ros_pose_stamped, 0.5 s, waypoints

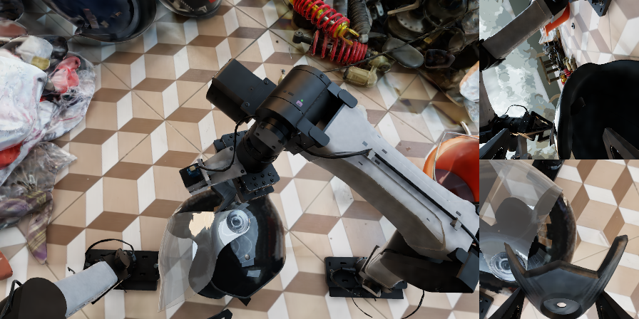R 171 27 260, -21 38 -90, 89 45 -2, 72. L -77 16 220, 72 -67 -18, 8 33 -94, 94. Camera 54 4 725, 32 2 -95, 3 -100 -1
right_pose: {position: {x: 0.1706, y: 0.0270, z: 0.2597}, orientation: {x: -0.512, y: -0.830, z: -0.108, w: 0.192}}
right_gripper: {position: 0.0722}
left_pose: {position: {x: -0.0768, y: 0.0159, z: 0.2202}, orientation: {x: -0.198, y: 0.741, z: -0.543, w: 0.343}}
left_gripper: {position: 0.0935}

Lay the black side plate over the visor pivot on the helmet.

right_pose: {position: {x: 0.1679, y: 0.0253, z: 0.2666}, orientation: {x: -0.511, y: -0.829, z: -0.114, w: 0.196}}
right_gripper: {position: 0.0670}
left_pose: {position: {x: -0.0745, y: 0.0173, z: 0.2266}, orientation: {x: -0.199, y: 0.738, z: -0.547, w: 0.341}}
left_gripper: {position: 0.0946}
